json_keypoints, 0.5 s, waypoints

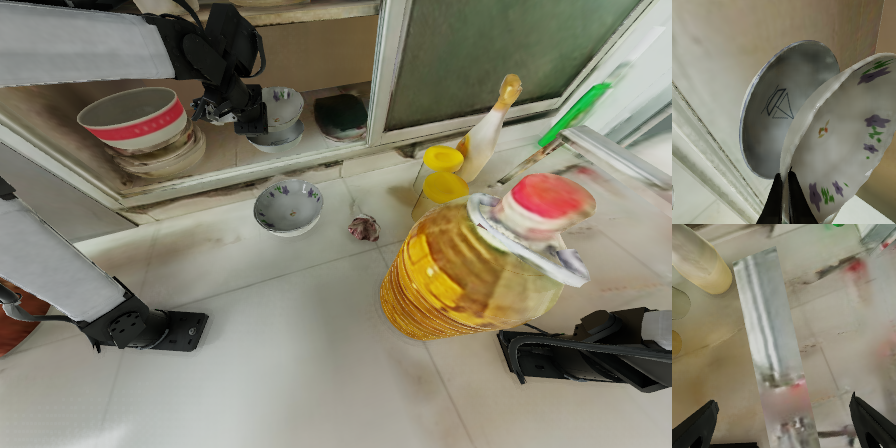R 271 -573 324, 48 -4 -88, -3 -100 3, 92. L 464 235 203, 66 7 -75, 74 5 67, 3. Camera -20 6 459, 56 6 -82, 6 -100 -3
{"right": {"points": [213.0, -568.0, 429.3, 272.2, -517.0, 322.4, 269.1, -628.7, 325.8]}, "left": {"points": [384.5, 226.9, 292.3, 472.5, 236.0, 210.4, 455.7, 234.9, 195.3]}}

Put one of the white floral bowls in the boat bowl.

{"right": {"points": [213.0, -568.0, 429.4, 272.2, -516.9, 322.6, 269.1, -628.6, 325.9]}, "left": {"points": [385.1, 229.1, 294.6, 473.2, 239.6, 213.2, 458.6, 238.6, 199.6]}}
